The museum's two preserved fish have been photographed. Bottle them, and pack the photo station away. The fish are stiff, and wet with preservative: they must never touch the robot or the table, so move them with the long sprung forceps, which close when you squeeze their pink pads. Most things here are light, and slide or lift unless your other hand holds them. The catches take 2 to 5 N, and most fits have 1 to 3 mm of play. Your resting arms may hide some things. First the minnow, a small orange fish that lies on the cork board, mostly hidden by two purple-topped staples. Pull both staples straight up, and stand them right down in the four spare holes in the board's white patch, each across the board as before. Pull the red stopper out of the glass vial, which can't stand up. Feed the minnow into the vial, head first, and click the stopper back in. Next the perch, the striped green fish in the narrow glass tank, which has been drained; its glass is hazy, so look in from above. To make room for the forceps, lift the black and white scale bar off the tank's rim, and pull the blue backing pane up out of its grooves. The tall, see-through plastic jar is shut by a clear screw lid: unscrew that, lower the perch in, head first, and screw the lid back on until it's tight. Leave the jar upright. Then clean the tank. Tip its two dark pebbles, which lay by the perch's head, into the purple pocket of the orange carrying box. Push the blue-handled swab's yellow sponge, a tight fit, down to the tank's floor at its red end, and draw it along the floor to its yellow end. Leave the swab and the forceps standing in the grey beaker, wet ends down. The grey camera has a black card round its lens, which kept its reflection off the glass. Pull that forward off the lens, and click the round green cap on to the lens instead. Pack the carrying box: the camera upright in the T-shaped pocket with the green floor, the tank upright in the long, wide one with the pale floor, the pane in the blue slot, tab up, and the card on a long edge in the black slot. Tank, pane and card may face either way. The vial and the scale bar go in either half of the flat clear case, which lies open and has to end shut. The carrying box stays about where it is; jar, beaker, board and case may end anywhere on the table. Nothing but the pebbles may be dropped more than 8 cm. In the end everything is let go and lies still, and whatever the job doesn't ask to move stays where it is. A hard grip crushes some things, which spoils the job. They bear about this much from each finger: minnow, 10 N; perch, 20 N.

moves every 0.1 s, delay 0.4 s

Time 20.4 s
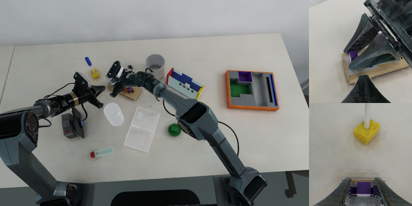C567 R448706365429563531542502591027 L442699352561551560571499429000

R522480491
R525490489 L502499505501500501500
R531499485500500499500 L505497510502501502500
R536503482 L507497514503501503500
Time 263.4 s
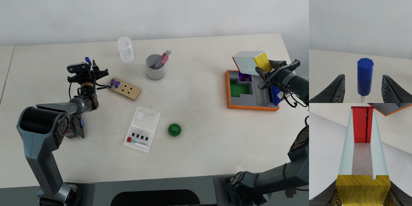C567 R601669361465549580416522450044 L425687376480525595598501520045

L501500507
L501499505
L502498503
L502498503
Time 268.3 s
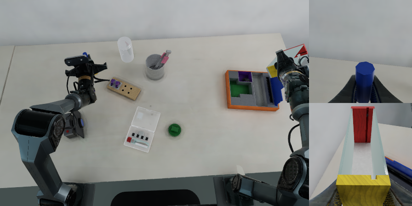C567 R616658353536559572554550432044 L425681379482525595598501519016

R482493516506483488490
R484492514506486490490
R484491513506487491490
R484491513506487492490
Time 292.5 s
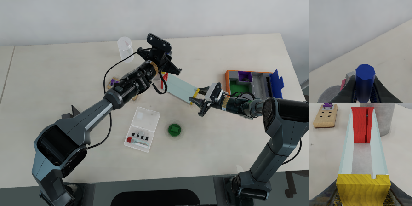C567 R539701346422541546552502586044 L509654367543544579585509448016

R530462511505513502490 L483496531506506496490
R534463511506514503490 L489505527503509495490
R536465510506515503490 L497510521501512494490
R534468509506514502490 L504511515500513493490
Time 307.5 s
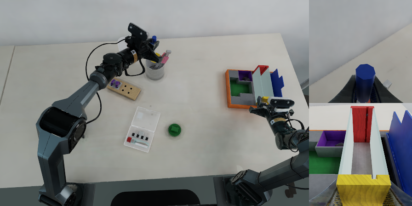C567 R615699341506543590600500493044 L498662384560537571577499436016

R499502499
R499502499
R499502500
R499502500500500500515
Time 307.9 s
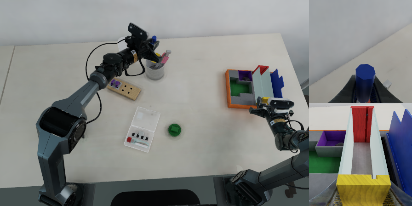C567 R615699340506542591600500494044 L498662384560537571577499436016

R499502500499500500515
R499501500499500501513
R498504499
R499504498
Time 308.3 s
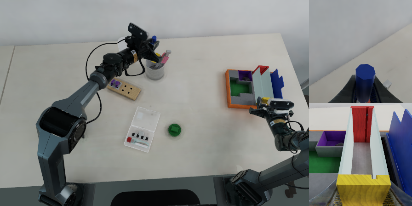C567 R615700340505541591600500494044 L498662384560537571577499436016

R499504498
R499503498
R499502499
hold
hold
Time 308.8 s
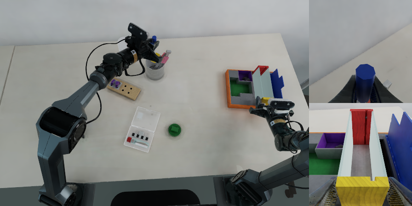C567 R616699341506540591600500493058 L498662384560537571577499436016

hold
hold
L497507501501499500490
L494515503
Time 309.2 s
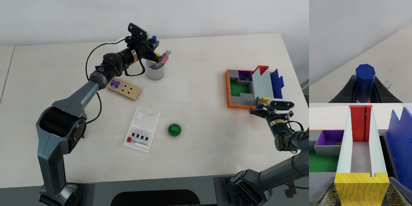C567 R616700340506542591600501493058 L498662384560537571577499436016

L495524503
L496530503
L497539502
L498541502
L498532501
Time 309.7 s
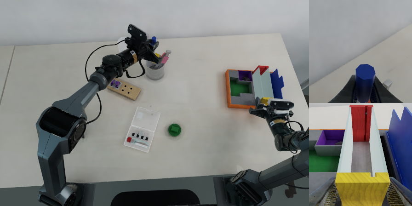C567 R615700340506542591600501493058 L498663384560536572577500436016

L498527501
L499523501
L499519501
L500518500
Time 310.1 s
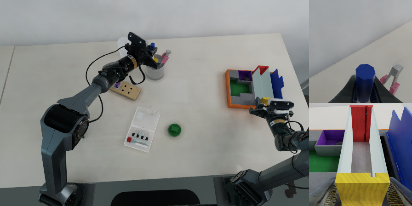C567 R615700340506542591600501493058 L496674384558537572578500437016

L502518499
L502517499
L503516499
L503515498
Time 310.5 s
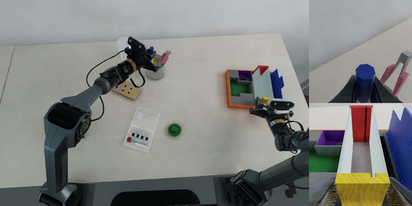C567 R615700340506542591600501493058 L495680385558537573578501437016

L503514498
L502514498
L502514498
L502512498
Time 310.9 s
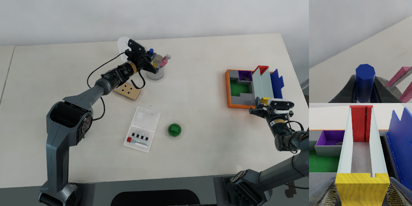C567 R615700340506542591600501493058 L495683385558537573578501438016

L502509498
L502506498
L502506498
L502506498500501499516
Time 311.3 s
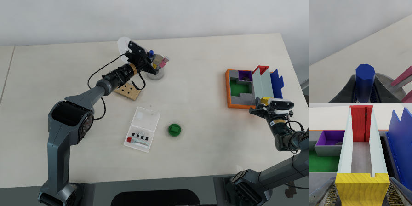C567 R615700340506542591600501493058 L495685385558537573578501438016

L502506498500501499516
L501505499500501499513
L501504499
hold
hold
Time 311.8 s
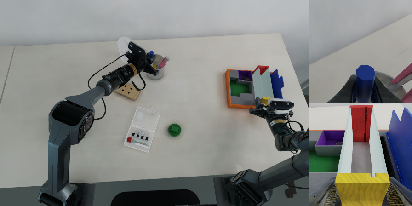C567 R615700340506542591600501493058 L495686385558536573578500437024

hold
hold
hold
hold
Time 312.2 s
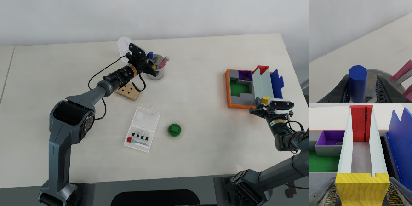C567 R615700340506542591600501493058 L496687385559536572577500437031

hold
R499493495 L494496498
R498486490 L488492497
R497476482 L483481488
R497470476 L478470482
R497480482 L473468481498495499500
R497492490 L469471484495491498500
R499501496 L463482489491485497540
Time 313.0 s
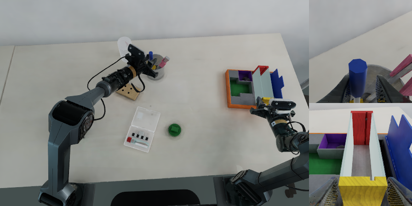C567 R615696339506541591600500494058 L494688383559537572577499437031

R500502498 L458491493488481497540
R500502498 L454498494486478497540
R500502498 L453500494486477496535
R500502498 L454501491486478496522
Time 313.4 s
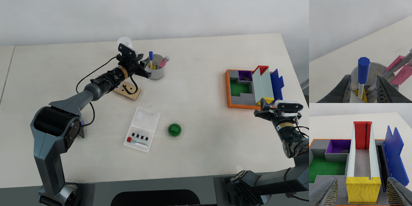C567 R614689334505541591600500494058 L486679377556538574580497441038

L455501489485478495508
L455502487485478495500
L454503486485478495500
L453503485486478495500
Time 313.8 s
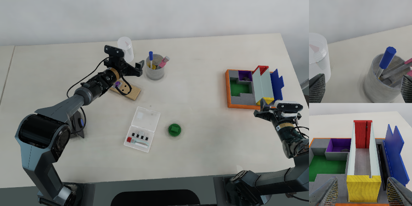C567 R614689334505541591600501494058 L473677373541546579591486461094

L453503485487478495500
L453502484488477495500
L453501484488477496500
L466500488492483497500
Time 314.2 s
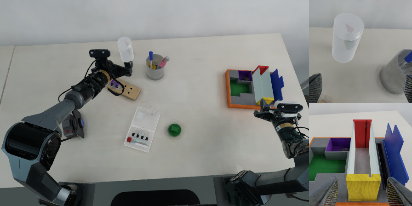C567 R614690333505541591600501494058 L460678369526556579596477485098

L466501487492483498500
L463501484492481497500
L470500487493486499500
L467501485492485498500
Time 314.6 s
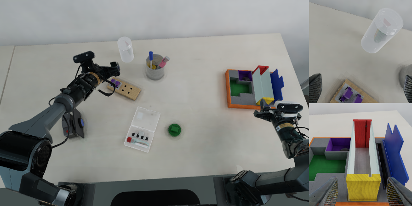C567 R614690333505541591600501494058 L447679363511565575595471512098

L464502481491483497500
L461503475489480495500
L460504472487479495500
L463505470486479494500
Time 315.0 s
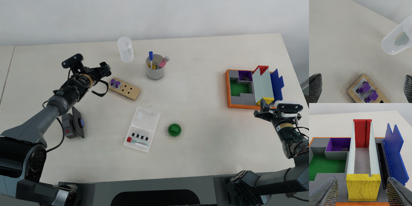C567 R614690333505541591600501494058 L438679359501570571590468530098

L465505469486479493500
L468505468486480492500
L470504468486480491500
L473504467486481490500
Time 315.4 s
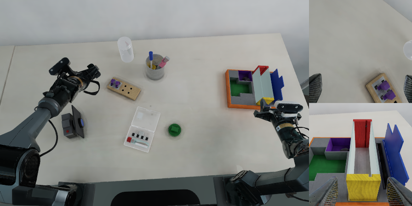C567 R614690333505541591600501494058 L427680352492578562580468551098

L476504467486482489500
L480502469486483488500
L482501470486484487500
L485499472487485486500
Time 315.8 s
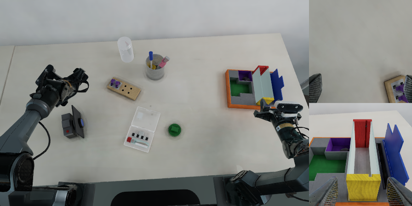C567 R614690333505541591600501494058 L418681342488587548562469572098

L486498473488485485500
L488498475489486484500
L489499476489486484500
L491500478490487483500
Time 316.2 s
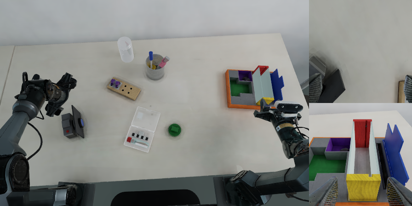C567 R614690333505541591600501494058 L411683333493594533541473587098

L492502479490487482500
L493505480490487481500
L494507480490487480500
L495509480491487480500
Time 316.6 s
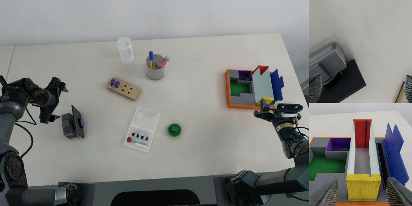C567 R614690333505541591600501494058 L407683325505597523520476595098

L497511481492487480500
L500514480492487480500
L504516479492488481500
L506513482493492485500
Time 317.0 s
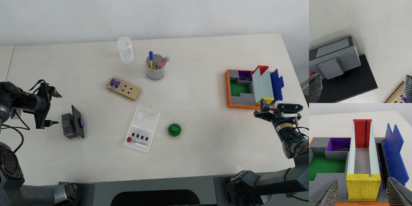C567 R614690333505541591600501494058 L404685320521596518499482598098

L508511486494495489500
L509510489495497491500
L509510489496497492500
L508509490496497493500
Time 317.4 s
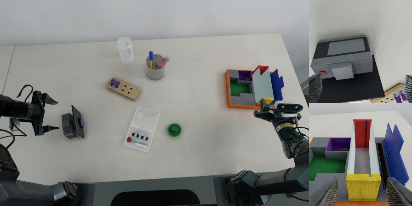C567 R614690333505541591600501494058 L402689315537591518480489597098

L507508491497497494500
L505507493497497495500
L505508493497497495500
L504507494497498496500
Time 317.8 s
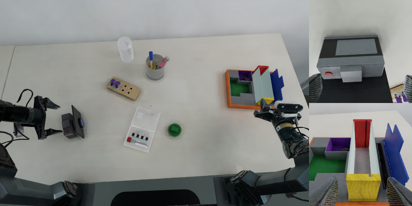C567 R614690333505541591600501494058 L404692313543588517474494596098

L504504495498499497500
L503502497
L502501497
L502501497
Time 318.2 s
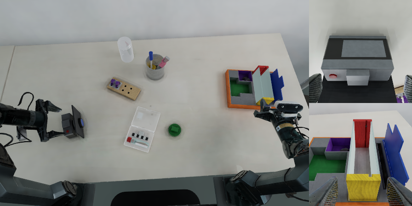C567 R614690333505541591600501494058 L405695311547587517470497595098

L502501497
L502501497
L502500498
L502499498
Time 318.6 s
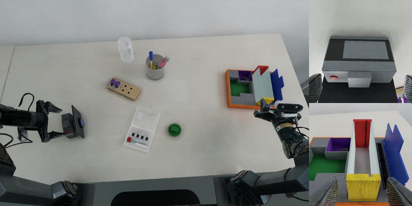C567 R614690333505541591600501494058 L405695311547586517469498595098

L502499498
L502499499
hold
hold
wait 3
